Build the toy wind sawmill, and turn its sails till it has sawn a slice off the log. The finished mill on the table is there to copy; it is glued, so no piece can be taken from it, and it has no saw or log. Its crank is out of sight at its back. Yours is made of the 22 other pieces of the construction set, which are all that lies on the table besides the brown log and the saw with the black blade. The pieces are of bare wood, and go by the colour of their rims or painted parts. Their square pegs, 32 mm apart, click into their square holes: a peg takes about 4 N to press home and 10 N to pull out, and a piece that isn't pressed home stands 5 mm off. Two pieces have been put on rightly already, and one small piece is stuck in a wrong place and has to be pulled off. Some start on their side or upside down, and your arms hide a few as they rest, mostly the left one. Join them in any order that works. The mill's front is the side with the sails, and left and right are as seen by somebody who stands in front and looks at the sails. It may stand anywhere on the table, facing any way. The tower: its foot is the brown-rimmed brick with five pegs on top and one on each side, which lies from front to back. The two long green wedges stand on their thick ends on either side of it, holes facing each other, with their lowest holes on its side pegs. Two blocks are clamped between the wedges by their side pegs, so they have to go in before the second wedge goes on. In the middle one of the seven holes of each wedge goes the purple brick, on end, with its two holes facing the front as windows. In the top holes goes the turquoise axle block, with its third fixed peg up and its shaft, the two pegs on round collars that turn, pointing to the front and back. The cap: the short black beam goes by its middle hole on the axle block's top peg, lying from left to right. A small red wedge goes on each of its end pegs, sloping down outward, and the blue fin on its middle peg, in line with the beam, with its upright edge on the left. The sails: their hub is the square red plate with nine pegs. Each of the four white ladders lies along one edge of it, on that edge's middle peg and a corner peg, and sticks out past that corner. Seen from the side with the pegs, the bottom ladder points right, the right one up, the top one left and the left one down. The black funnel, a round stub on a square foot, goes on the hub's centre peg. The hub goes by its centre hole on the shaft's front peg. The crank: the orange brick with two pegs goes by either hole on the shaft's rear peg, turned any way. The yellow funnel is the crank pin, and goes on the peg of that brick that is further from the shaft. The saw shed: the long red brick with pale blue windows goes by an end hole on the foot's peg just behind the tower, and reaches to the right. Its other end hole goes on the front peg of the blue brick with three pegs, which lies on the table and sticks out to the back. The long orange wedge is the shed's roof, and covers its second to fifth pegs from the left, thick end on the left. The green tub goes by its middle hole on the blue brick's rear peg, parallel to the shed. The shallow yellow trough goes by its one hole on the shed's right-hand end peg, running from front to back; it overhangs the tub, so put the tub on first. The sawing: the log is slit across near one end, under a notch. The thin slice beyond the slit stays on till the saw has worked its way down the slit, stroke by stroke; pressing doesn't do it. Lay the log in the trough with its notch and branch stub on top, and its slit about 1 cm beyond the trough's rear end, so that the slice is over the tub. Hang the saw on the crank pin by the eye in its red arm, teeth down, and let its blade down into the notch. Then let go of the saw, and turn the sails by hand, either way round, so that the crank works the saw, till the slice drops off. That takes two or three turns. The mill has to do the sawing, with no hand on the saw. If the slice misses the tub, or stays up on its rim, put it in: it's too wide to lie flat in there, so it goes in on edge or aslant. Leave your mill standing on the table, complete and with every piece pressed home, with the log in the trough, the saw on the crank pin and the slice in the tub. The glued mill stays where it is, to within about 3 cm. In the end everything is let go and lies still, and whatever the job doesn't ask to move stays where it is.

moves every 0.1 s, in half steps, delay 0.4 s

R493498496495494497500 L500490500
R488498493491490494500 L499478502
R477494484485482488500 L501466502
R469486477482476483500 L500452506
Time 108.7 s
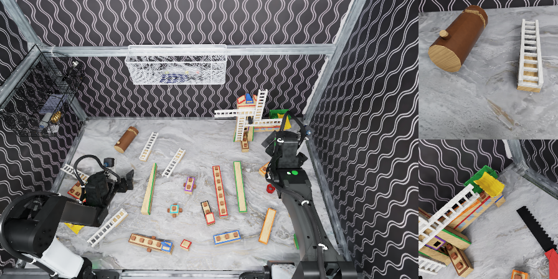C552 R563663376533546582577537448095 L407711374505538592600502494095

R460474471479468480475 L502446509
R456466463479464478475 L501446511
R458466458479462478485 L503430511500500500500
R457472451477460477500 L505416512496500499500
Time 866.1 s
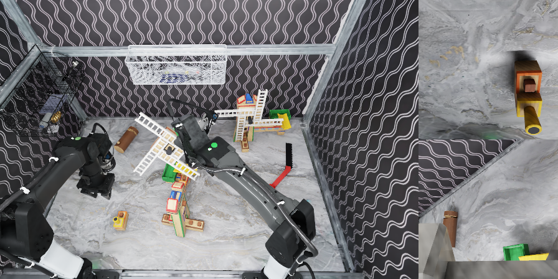C552 R480653375478561576577558475030 L405693338493599485600506493045

L530542489492496498500
L521532491492496498500
L513530489490498497500
L506528487490498497500
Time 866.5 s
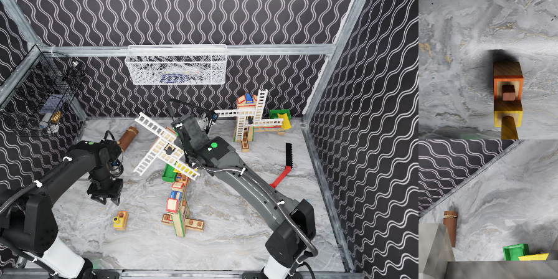C552 R480653375478561576577558475030 L412701335497598479600503496045

L502530484490498499500
L502528484490498499500
L504526485490498499500
L504526485490500499500
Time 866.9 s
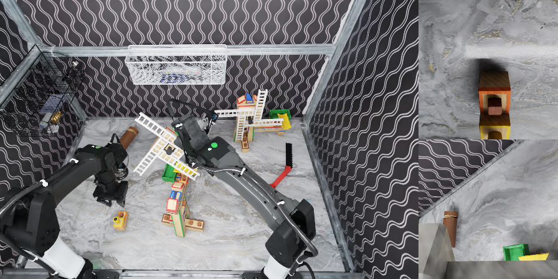C552 R480653375478561576577558475030 L414705335498598480600502497045

L502522484488500499500
L502516486488500499500
L502512486488500499500
L502510486488500499500
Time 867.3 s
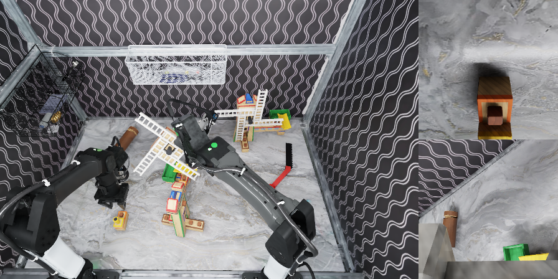C552 R480653375478561576577558475030 L414708334498598480600502498045

L502508484488500499500
L502508484488500499500
L500506485490500499500
L499502487492500500500
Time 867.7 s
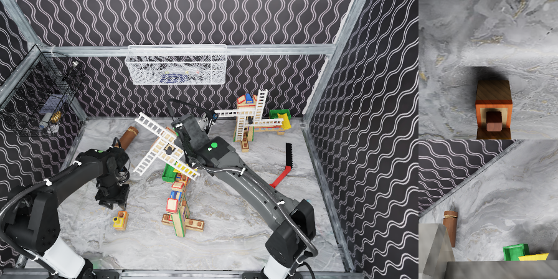C552 R480653375478561576577558475030 L415709334498598480600502498045

L499500489
L498498491
L497500495
hold
